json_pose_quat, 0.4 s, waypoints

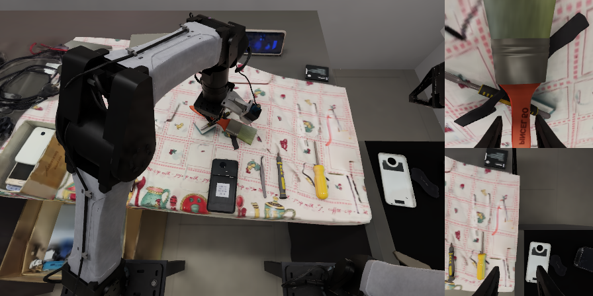R 319 -365 221, 41 1 -91, 0 -100 -1, 41. L 399 30 38, 2 5 -100, -91 40 0, 37. Camera 56 -3 551, 43 2 -90, 2 -100 -1
{"right": {"position": [0.319, -0.365, 0.221], "rotation": [0.004, -0.978, 0.002, -0.210], "gripper": 0.041}, "left": {"position": [0.399, 0.030, 0.038], "rotation": [0.023, -0.546, 0.837, 0.016], "gripper": 0.037}}

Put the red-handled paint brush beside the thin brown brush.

{"right": {"gripper": 0.042}, "left": {"position": [0.397, 0.034, 0.029], "rotation": [0.024, -0.546, 0.837, 0.023], "gripper": 0.038}}
